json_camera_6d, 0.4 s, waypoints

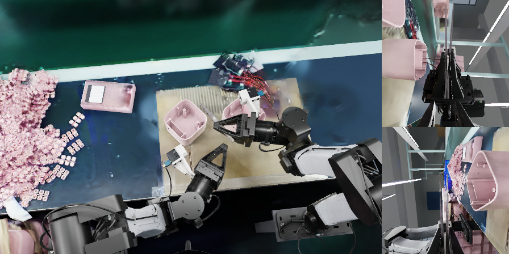R 71 -2 850, -99 -12 10, 6 33 94, 10. L 81 59 830, 51 -80 31, -2 -37 -93, 26. Camera 958, 0 -31 -95
{"right": {"position": [0.071, -0.002, 0.850], "rotation": [0.147, -0.938, 0.315, 0.057, 0.326, 0.944], "gripper": 0.010}, "left": {"position": [0.081, 0.059, 0.830], "rotation": [-0.859, -0.469, 0.204, -0.019, -0.369, -0.929], "gripper": 0.026}}

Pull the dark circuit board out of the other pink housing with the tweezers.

{"right": {"position": [0.089, -0.003, 0.841], "rotation": [-0.003, -0.974, 0.228, 0.325, 0.215, 0.921], "gripper": 0.008}, "left": {"position": [0.018, 0.085, 0.809], "rotation": [-0.823, -0.563, 0.075, 0.203, -0.415, -0.887], "gripper": 0.026}}
